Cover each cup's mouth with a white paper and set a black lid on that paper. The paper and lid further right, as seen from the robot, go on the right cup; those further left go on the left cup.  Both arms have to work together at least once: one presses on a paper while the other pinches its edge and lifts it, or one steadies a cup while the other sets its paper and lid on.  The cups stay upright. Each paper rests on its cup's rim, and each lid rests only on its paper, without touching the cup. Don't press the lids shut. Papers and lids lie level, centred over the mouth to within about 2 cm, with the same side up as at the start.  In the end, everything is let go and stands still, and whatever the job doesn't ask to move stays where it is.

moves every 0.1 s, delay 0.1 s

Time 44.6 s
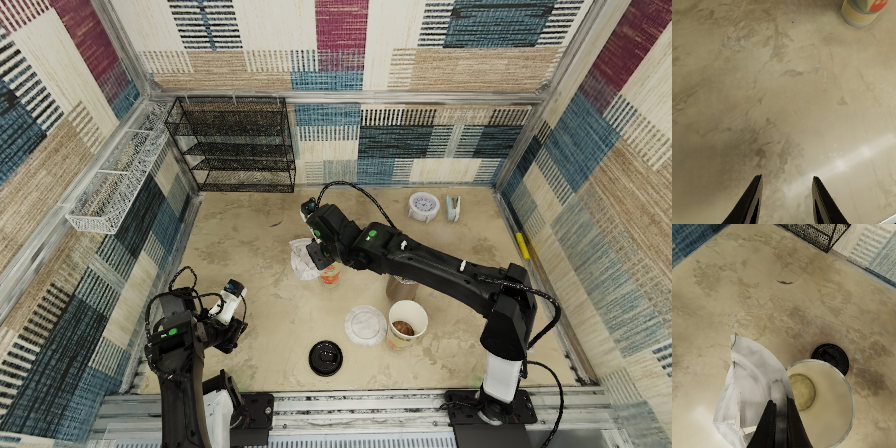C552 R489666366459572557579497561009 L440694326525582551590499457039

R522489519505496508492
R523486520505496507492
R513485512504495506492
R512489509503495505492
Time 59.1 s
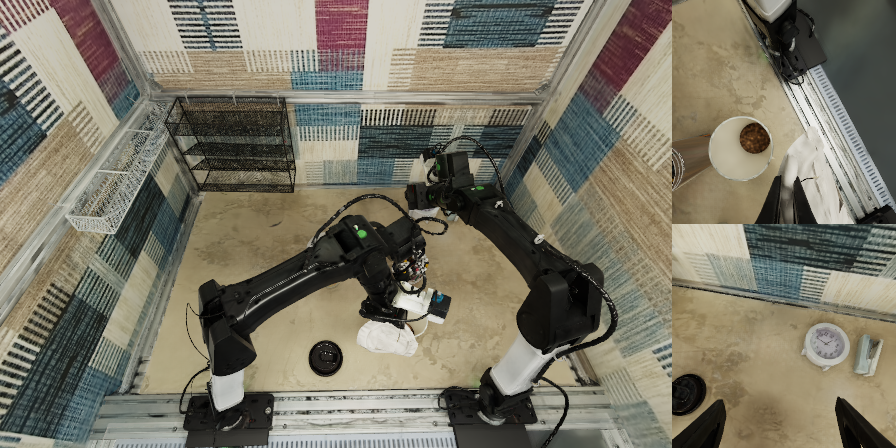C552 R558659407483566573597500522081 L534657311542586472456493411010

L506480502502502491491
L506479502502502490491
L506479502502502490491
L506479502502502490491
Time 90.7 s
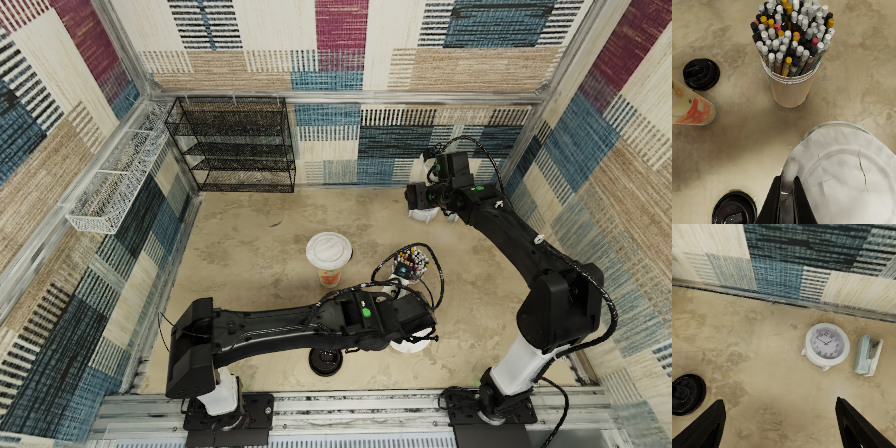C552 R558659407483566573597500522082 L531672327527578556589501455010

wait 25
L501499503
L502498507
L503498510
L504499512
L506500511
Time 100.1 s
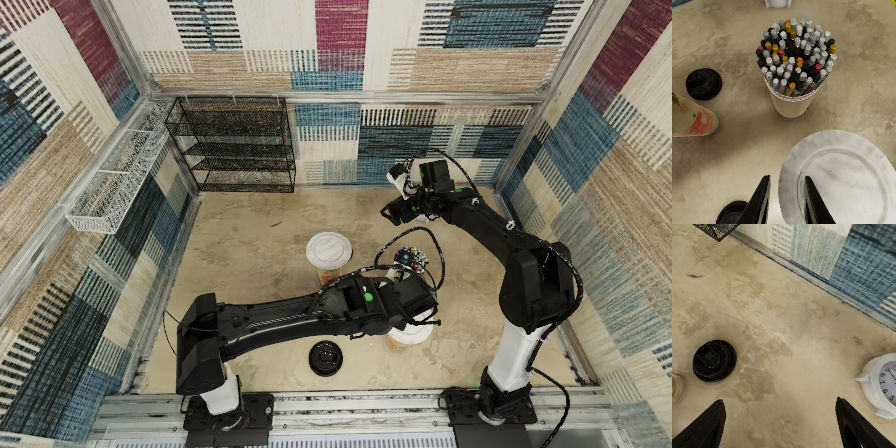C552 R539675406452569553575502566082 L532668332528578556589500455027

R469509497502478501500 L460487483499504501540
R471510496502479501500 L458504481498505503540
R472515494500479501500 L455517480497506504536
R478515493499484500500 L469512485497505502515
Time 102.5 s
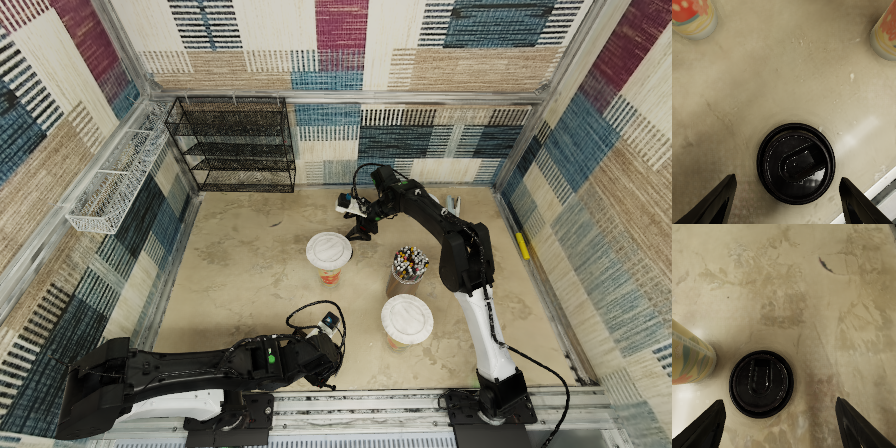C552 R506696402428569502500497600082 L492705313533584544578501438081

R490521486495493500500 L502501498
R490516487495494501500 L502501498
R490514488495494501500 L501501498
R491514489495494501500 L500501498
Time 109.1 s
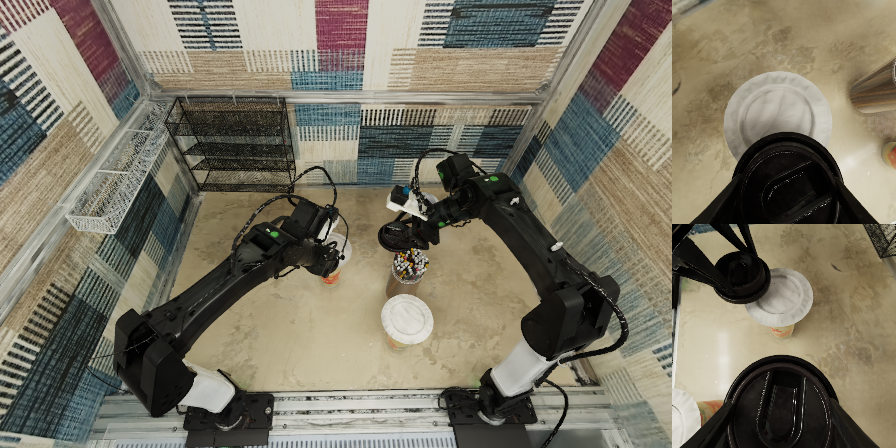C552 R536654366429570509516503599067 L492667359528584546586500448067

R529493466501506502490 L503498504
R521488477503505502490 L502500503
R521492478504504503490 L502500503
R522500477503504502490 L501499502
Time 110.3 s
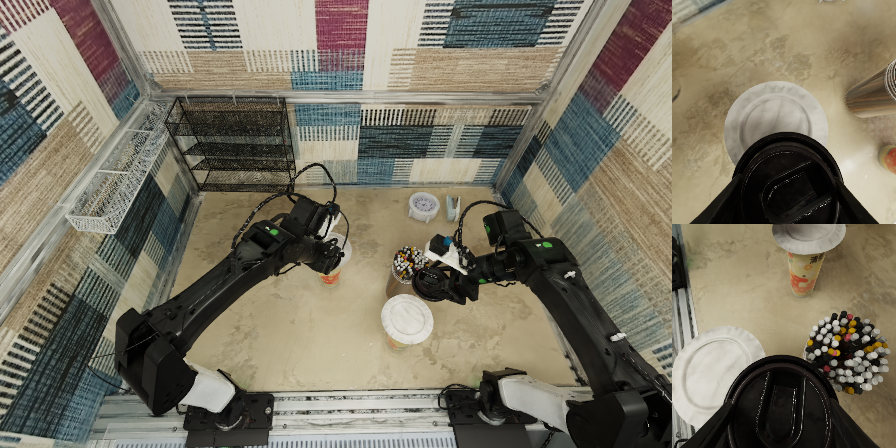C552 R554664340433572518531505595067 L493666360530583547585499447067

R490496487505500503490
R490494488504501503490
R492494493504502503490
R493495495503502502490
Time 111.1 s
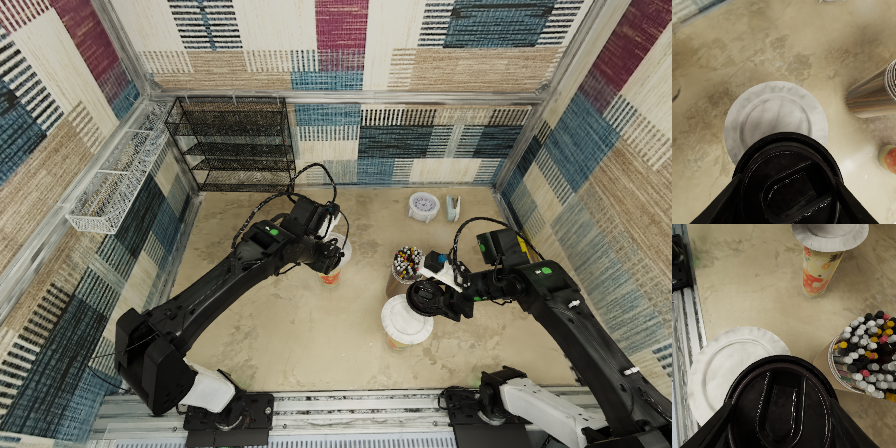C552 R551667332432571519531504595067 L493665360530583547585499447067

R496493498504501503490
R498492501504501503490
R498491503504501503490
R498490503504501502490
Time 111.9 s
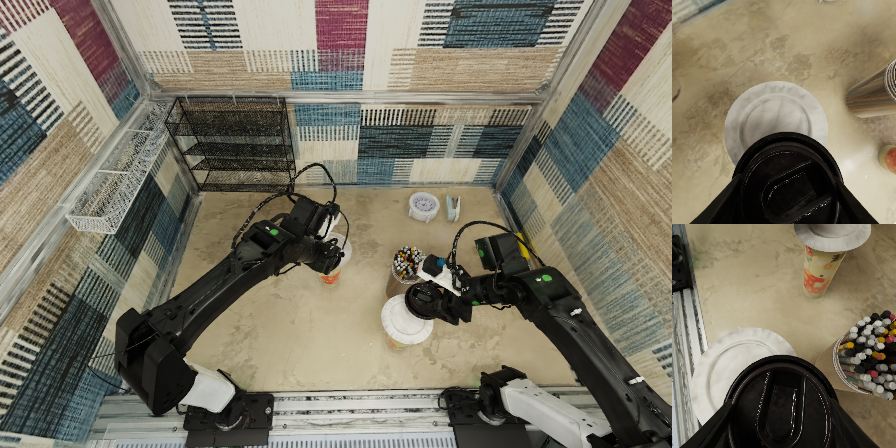C552 R550667331432571521532503595067 L493665360530583547585499447067

R499494502
R499495501
R499496501
R499497501
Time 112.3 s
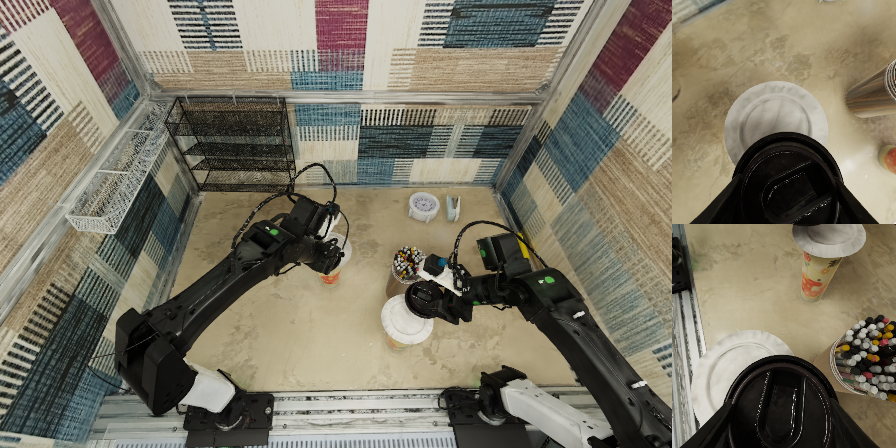C552 R550666331432570522532501595067 L493665360530583547585499447067

R499498500
hold
hold
hold
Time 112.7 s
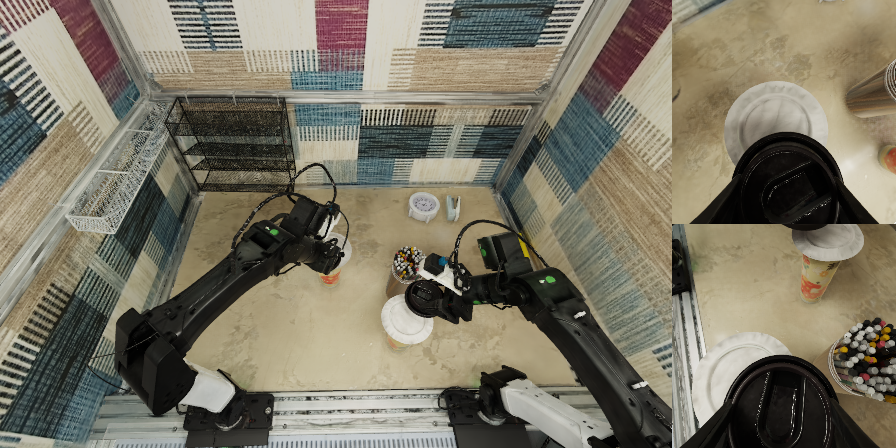C552 R549665331432569523532501595067 L493665360530583547585499447067

hold
hold
R493501493 L503500510
R485502486 L506501520
R481503480 L509503528499500501490
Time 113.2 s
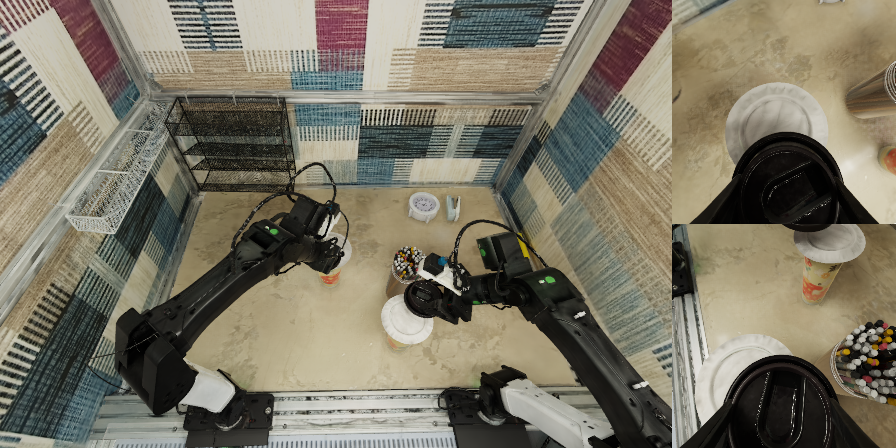C552 R548664330430569521531501595067 L493665361530583548585499448067

R483508481 L510508530
R490517489499505498490 L509514522
R496523498499506498490 L506517515
R501525504499507498490 L504519507
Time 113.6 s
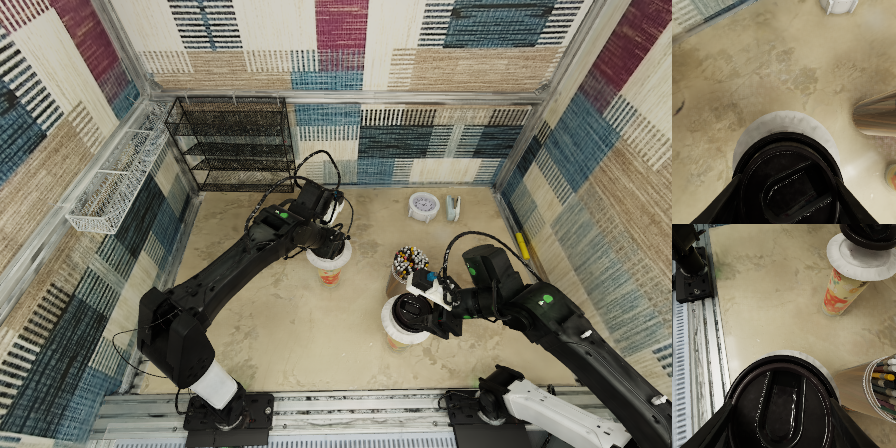C552 R541665322428567519527502596067 L496666370529583548586500449067

R502523506500505498490 L504521504
R501518505502503498490 L503524502
R501515504502502498490 L502524500
R501512504502502498490 L502518501
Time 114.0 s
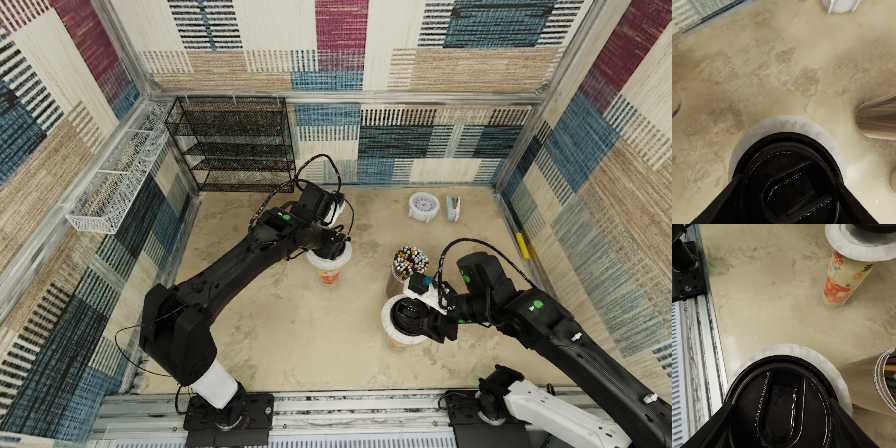C552 R541670323430568520530504595067 L496669371529583548586500449067

R502509503502502498490 L502515501
R502508503502502498517 L501514500498501501516
R503508502502502498517 L501515499498501501516
R503508501501501498512 L500515498497501501512
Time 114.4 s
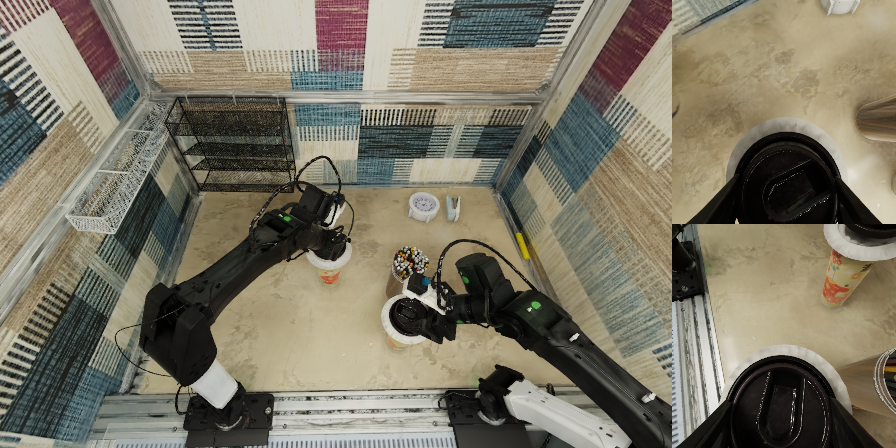C552 R541671323430568521531503595076 L497669371530582549586499448076

R503509501 L500515498497501502500
R502507501 L500512499
R502505501 L501508500
R501502501 L500504499
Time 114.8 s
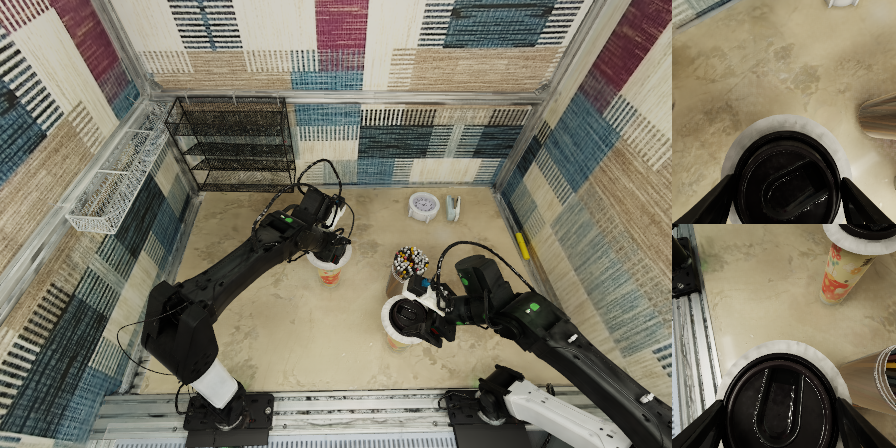C552 R541672323430569522531502595082 L497672371529583547585499448082

hold
R501489500 L500486498
R502477500500501500500 L499473497
R508463502500505500500 L492460487
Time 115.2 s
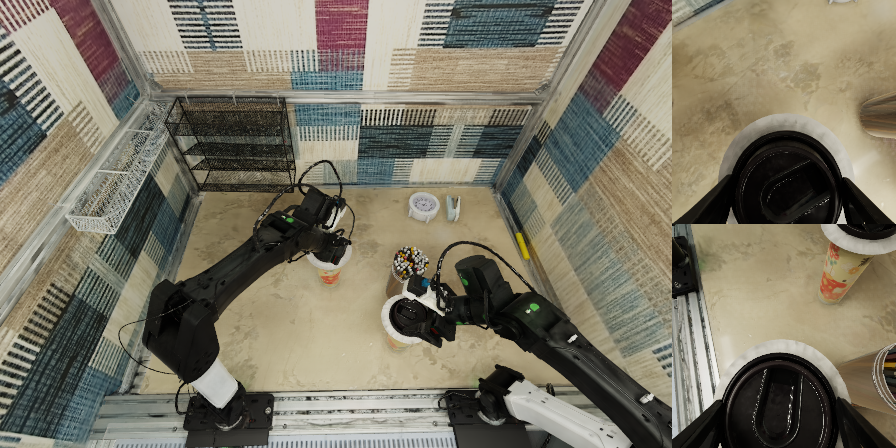C552 R542672324431569522532502595082 L496672371529584546585500448082

R514453505501509500500 L486453477
R520467506499512500500 L478468464
R525485507497515499500 L472477456
R527499505495516499500 L471486453
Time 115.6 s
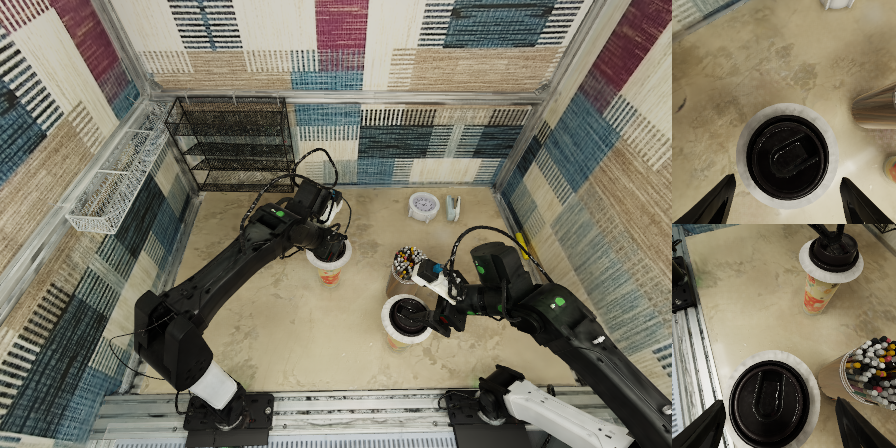C552 R545659326432567530539498592082 L493663366529584547585500448082

R520500503496512499500 L477496464
R520499504497512500500 L479499466
R521498507497512500500 L479500466
R525497510497515500500 L474500459
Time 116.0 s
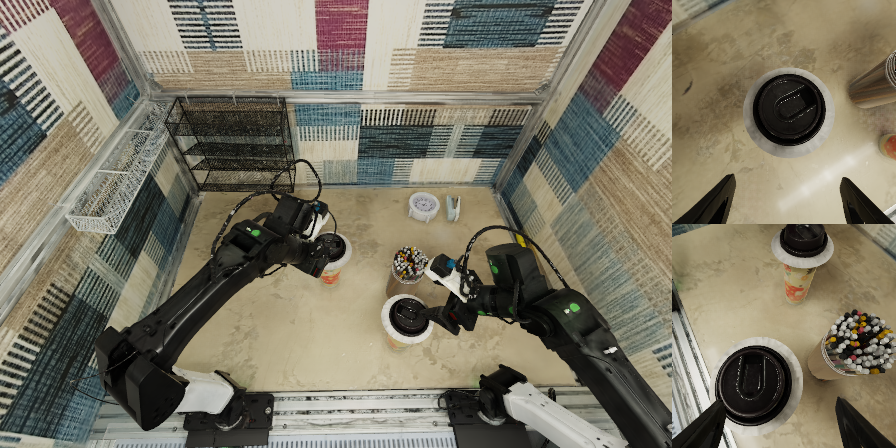C552 R551659328437568538551499586082 L486662355529584546585500448082

R518497506498511500500 L479495467
R518496504499510501500 L479495468
R520496505499512501500 L478498466
R524496507499514501500 L474502460
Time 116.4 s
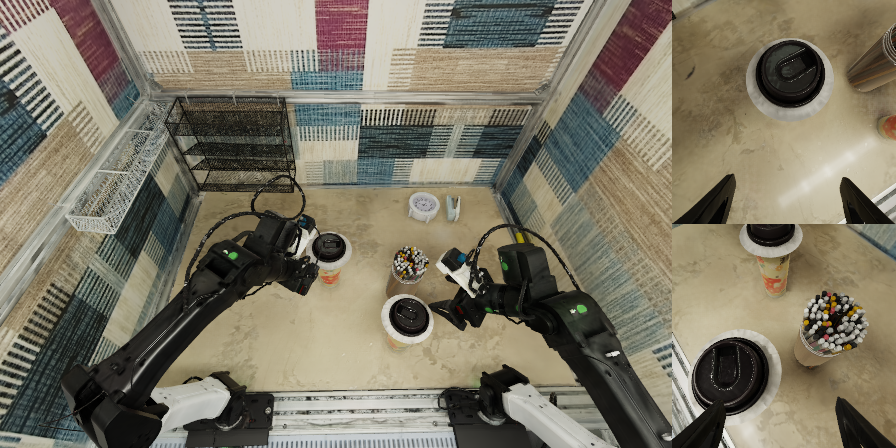C552 R558660331443569545562500578082 L480661345529583547585500448082

R517497503499510501500 L478499467
R519500502499511501500 L486498479
R520503502498512501500 L493500490
R523505503498513501500 L496502494
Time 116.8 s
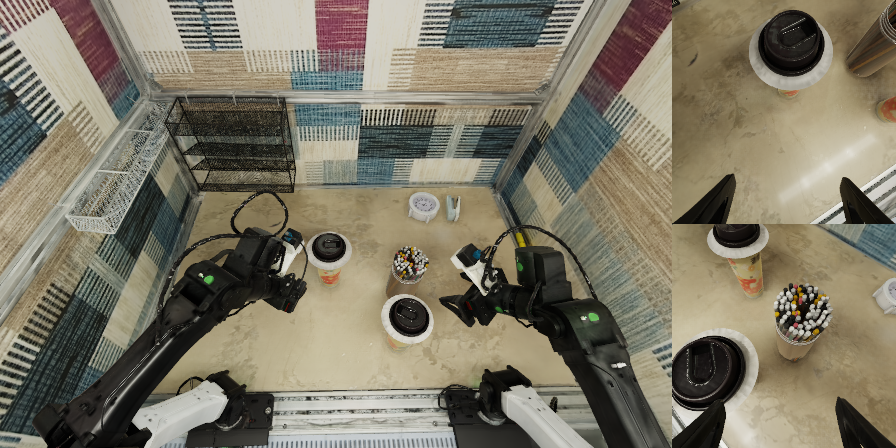C552 R565659333450568554572498569082 L474661337530583548585500448082

R515505500498509501500 L497501495
R511504500498507502500 L497501496
R509502500498506502500 L497500496
R510501501498506502500 L498499498
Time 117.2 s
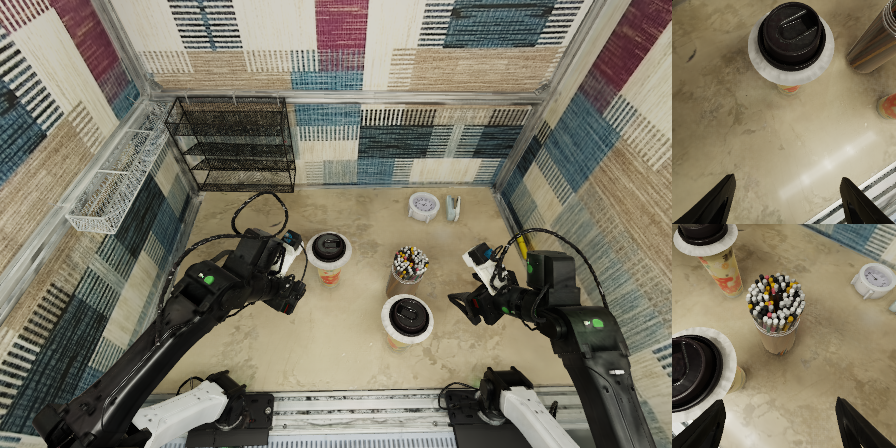C552 R571660334457568559580498560082 L474662336529584547585500448082

R509501500498506502500 L499499498
R507501500498505502500 L499498499
R506501499499504502500 L500498500
R507502500499505502500
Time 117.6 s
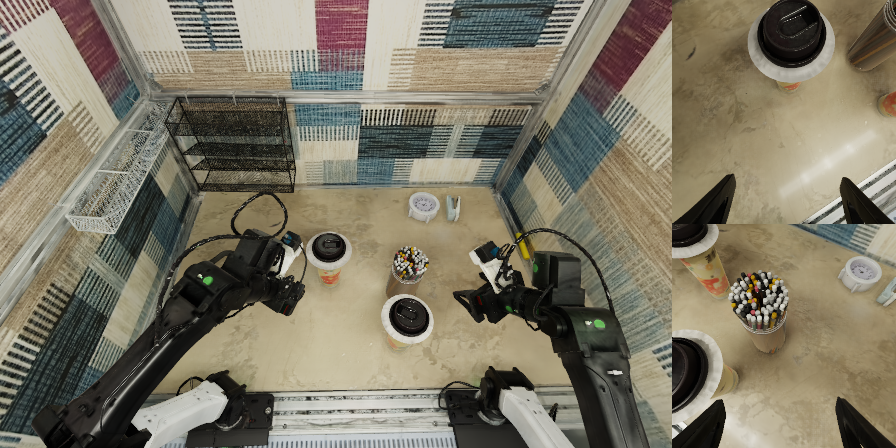C552 R574660336461568562584498555082 L473662335529584546585500448082

R506501499499504502500
R502500499499502502500
hold
R499499498
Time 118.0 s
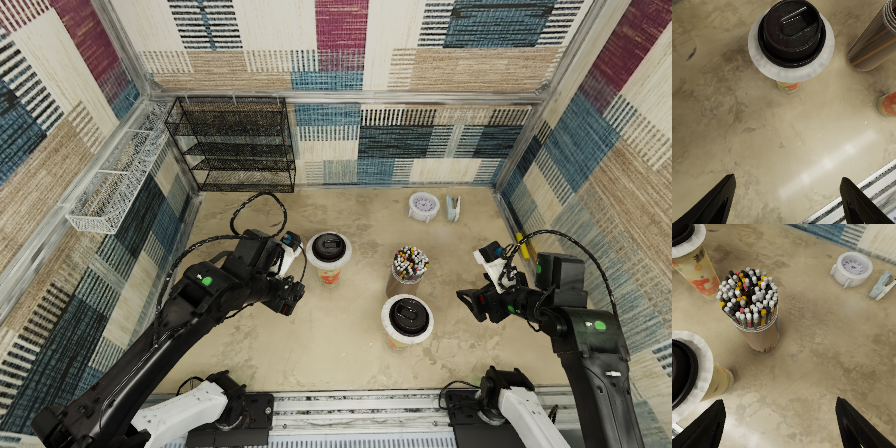C552 R576661336464568564586498551082 L473662335529584546585500448082

R499499498
R499499498
R498499498
R498499499
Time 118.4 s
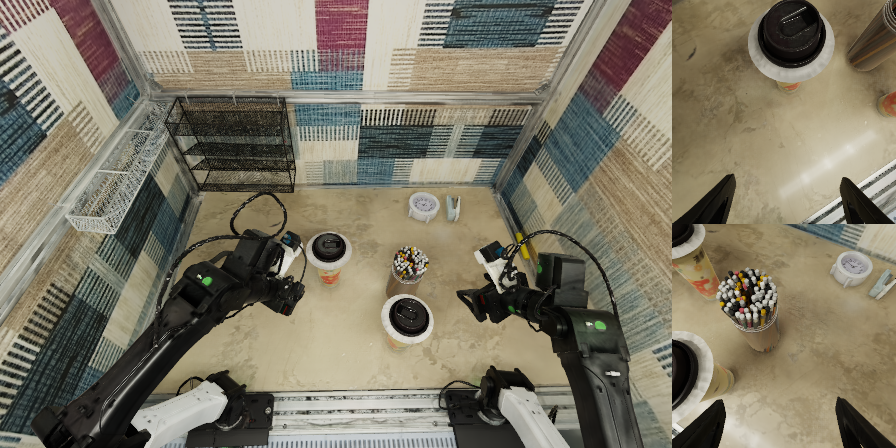C552 R576661336463568563586499551082 L473662335529584546585500448082

hold
hold
hold
hold
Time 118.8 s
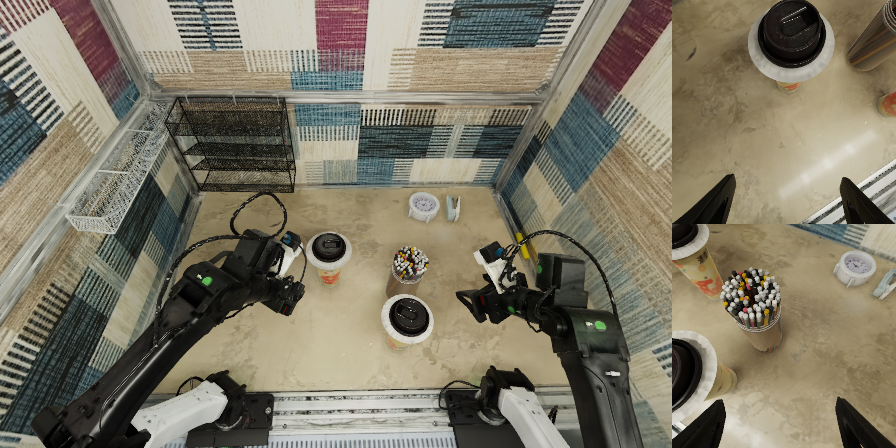C552 R576661335462568563586500552082 L473662335529584546585500448082

hold
hold
hold
hold
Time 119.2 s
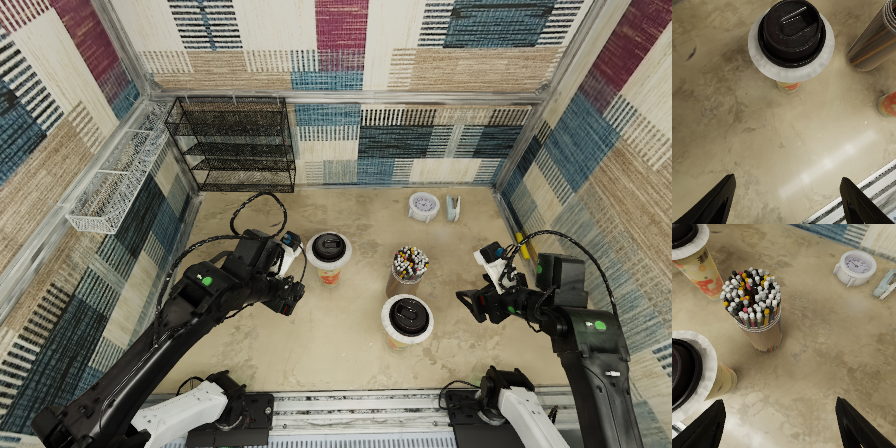C552 R576661335462568563586500552082 L473662335529584546585500448082

hold
hold
hold
hold
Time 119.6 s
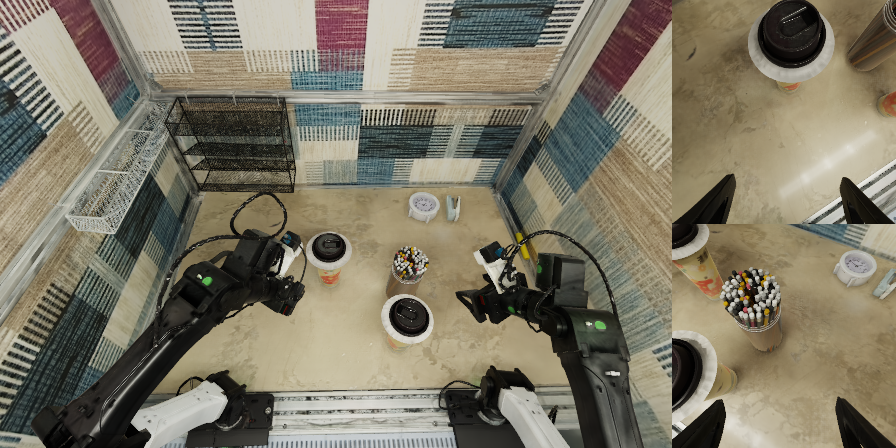C552 R576661335462568563586500552082 L473662335529584546585500448082

hold
hold
hold
hold
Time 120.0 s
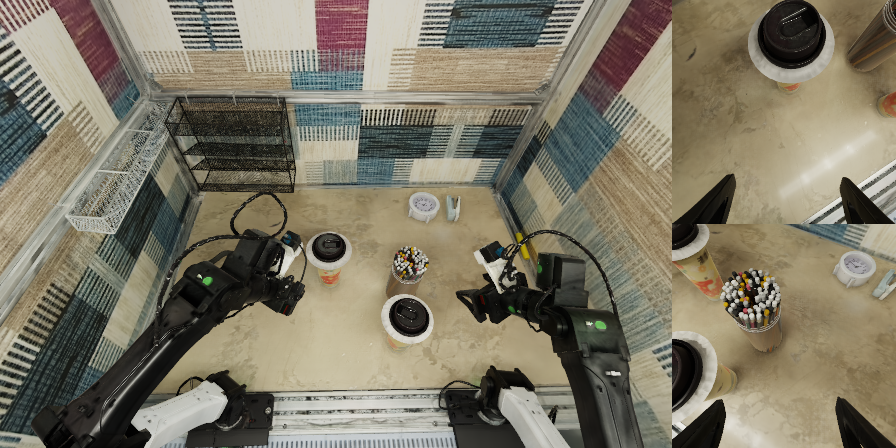C552 R576661335462568563586500552082 L474662336529584546585500448082

done
